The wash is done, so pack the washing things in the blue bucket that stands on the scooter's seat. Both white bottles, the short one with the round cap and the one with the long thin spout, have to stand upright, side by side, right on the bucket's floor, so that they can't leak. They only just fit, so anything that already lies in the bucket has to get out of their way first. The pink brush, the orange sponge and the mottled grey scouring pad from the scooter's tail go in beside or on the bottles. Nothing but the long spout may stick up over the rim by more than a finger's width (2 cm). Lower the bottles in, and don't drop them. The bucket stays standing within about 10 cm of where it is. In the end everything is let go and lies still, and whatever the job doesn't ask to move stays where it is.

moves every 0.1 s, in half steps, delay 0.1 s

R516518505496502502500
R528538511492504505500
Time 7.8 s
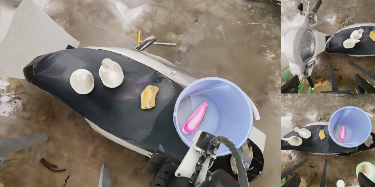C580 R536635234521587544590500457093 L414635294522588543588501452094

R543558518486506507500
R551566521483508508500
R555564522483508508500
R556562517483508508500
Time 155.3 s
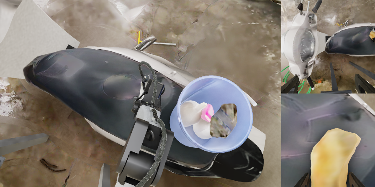C580 R538755272519596518598480504063 L414635294522588543588501452094

R499500497500500500494
R497500498500500500494
R497500498499500502494
R499500497500500500494
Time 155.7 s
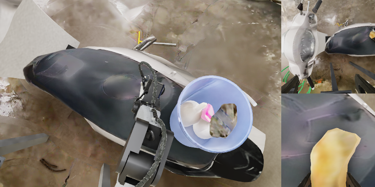C580 R538755272519596519598480504054 L414635294522588543588501452094

R499500497499500502494
R499500497500500500494
R499500497500500500494
R499500497498500499494
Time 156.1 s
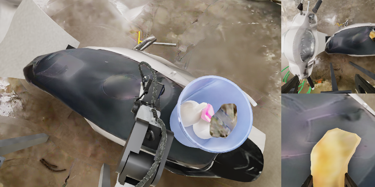C580 R538756272519596519598480504048 L414635294522588543588501452094

R499500497500500500495
R498500499499500502495
R498476499499500502507
R498452499
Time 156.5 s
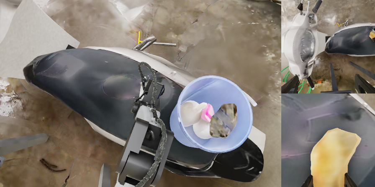C580 R538756272519596519598480504048 L414635294522588543588501452094

R491408503502510504500
R483368511507520504500
R476338522515530507500
R468328527521538509500
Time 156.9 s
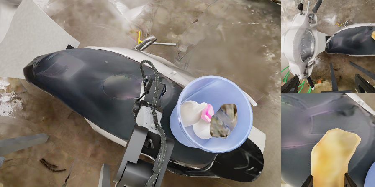C580 R537745271518597516598481500048 L414635294522588543588501452094

R460336517522542510500
R457346508525546514500
R468356498528546511500
R477360495532548509500
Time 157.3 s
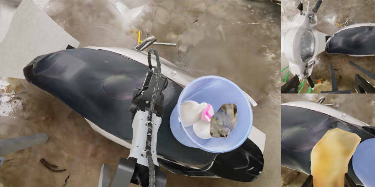C580 R533718275520594526596486477048 L414635294522588543588501452094

R493362493536546507500
R504362493540546505500
R526362486543546504500
R546362477542546506500
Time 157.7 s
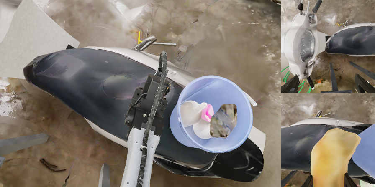C580 R532698273524589538590494457048 L414635294522588543588501452094

R567376470536544507500
R579392466530542510500
R577414469523534512500
R574422479519528515500
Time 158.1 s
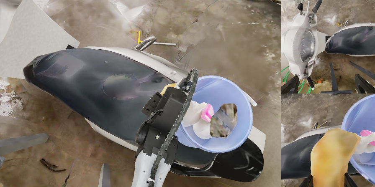C580 R543686267529586543580503439048 L414635294522588543588501452094

R571428482516524515500
R571436482514522516500
R574454479509520520500
R572476477502520523500
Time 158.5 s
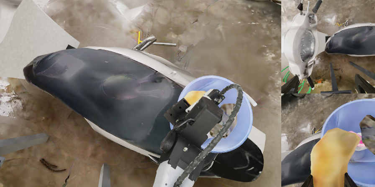C580 R558677262530585543568512428048 L414635294522588543588501452094

R572492477498518525500
R566496479499514523500
R544494488501510517500
R537496491501504513500
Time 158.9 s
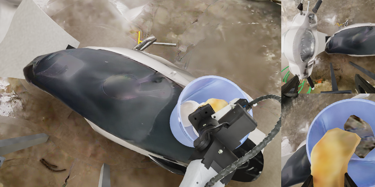C580 R570678257524589538559517421048 L414635294522588543588501452094

R533498497501502510500
R538498501503500507500
R536496500
R529496502502498501500
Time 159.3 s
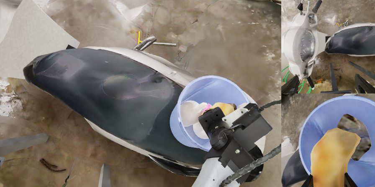C580 R576681255519592535555519419048 L414635294522588543588501452094

R525494509
R523494512
R520496510
R522494510
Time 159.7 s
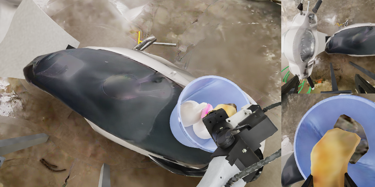C580 R578683254518592534555519419048 L414635294522588543588501452094

R526494512505498496500
R527492513505498496500
R522488514505498496500
R516484513508498495500
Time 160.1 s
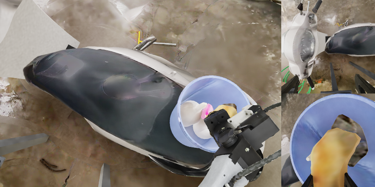C580 R580685254517593533555519419048 L414635294522588543588501452094

R511480512508498495500
R511480512506498494500
R511480512506500494500
R511480512506500494500
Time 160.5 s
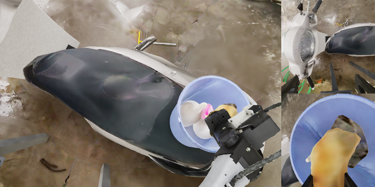C580 R580685254517593534555520419048 L414635294522588543588501452094

R510482511506500494500
R509486508505500496500
R507490507
R506492506
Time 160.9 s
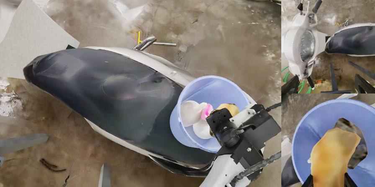C580 R581683255518592535556520419048 L414635294522588543588501452094

R503496502
hold
hold
hold
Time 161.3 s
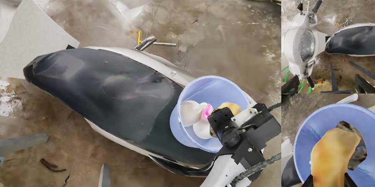C580 R582682256519591536556520420048 L414635294522588543588501452094

R519508493497498498500
R539516487492496495500
R549538484487492491500
R542554482480490490500
R527554484479490491500
R518548488485492493500
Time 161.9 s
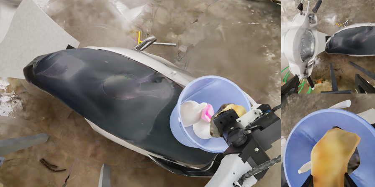C580 R588688254520592533559515421048 L414635294522588543588501452094

R512542489490496493500
R509540489492498495500
R504544486491498499500
R504542486493500500500
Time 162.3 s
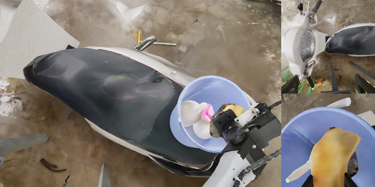C580 R590691254522592532562512422048 L414635294522588543588501452094

R502542487493500500500
R499538487493500500500
R498538489493500500500
R498538489494500501500
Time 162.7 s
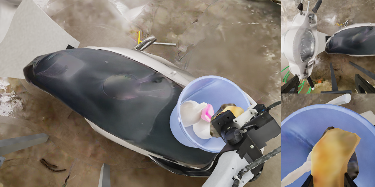C580 R590694254523592532562511422048 L414635294522588543588501452094

R499540487493500503500
R499536487493500503500
R498530489493500503500
R495524490493500503500
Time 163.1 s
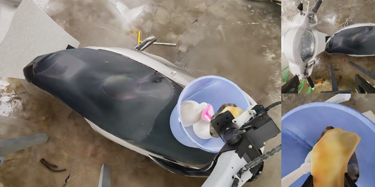C580 R591696253523592532562511422048 L414635294522588543588501452094

R492524490493500503500
R492524490493500503500
R493524488493500503500
R494520491493500503500
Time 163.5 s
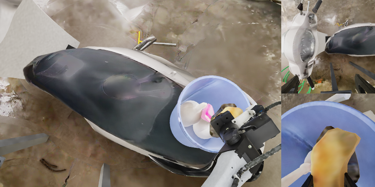C580 R590697253523592531562511422048 L414635294522588543588501452094

R497514493
R498506496
R497502498
R498500499
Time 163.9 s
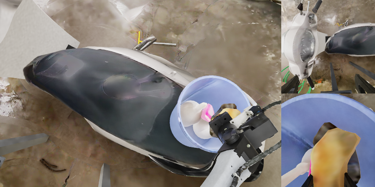C580 R590698252523593529561510422048 L414635294522588543588501452094

hold
hold
R497500501500500500519
R497500501500500500519
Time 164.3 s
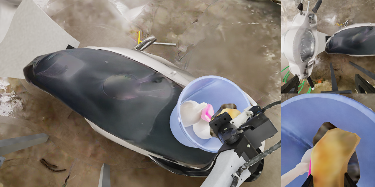C580 R590698252523593529561509422055 L414635294522588543588501452094

R497500501500500500512
hold
hold
hold
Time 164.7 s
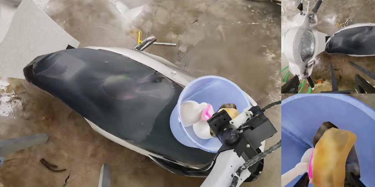C580 R590699252522593529561509422067 L414635294522588543588501452094

R500484500
R500468500
R497452501
R499432502
R496416499
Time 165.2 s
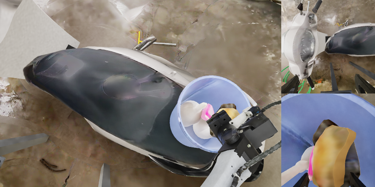C580 R589698251521594528561509422067 L414635294522588543588501452094

R492404495506500494500
R483394486507500493500
R478382483509500489500
R470372476510500488500
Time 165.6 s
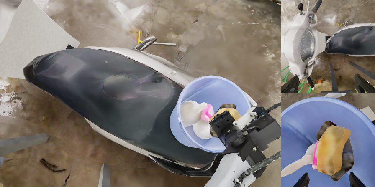C580 R588690250521594528561509422067 L414635294522588543588501452094

R465368470511500486500
R457374463510500488500
R453384458508500491500
R456410457506500494500
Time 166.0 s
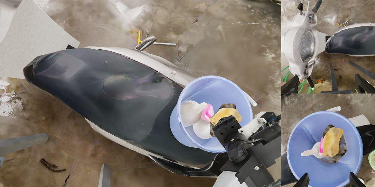C580 R583669246529590534562509422067 L414635294522588543588501452094

R460428459
R474454471
R481472481
R489478491
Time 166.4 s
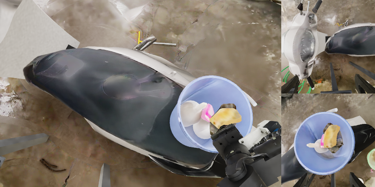C580 R579663242529590533562509422067 L414635294522588543588501452094

R493478493
R494476494
R496476495
R498476496
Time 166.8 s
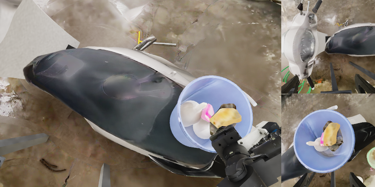C580 R578663241529590533562509422067 L414635294522588543588501452094

R498478499
R499484502
R501490503
R501496503
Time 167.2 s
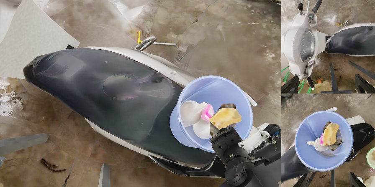C580 R578661241530589534562509422067 L414635294522588543588501452094

hold
hold
hold
hold
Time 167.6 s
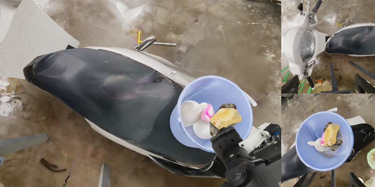C580 R578660241530589534562509422067 L414635294522588543588501452094

hold
hold
hold
hold
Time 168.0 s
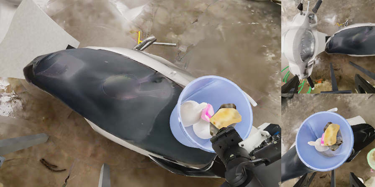C580 R578660241530589534562509422067 L414635294522588543588501452094

hold
hold
hold
hold
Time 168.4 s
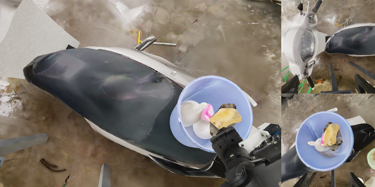C580 R578660241530589534562509422067 L414635294522588543588501452094

hold
hold
hold
hold
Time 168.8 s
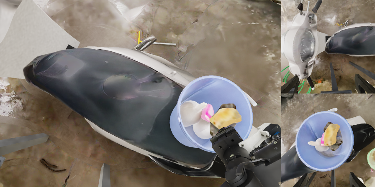C580 R578660241530589534562509422067 L414635294522588543588501452094

done
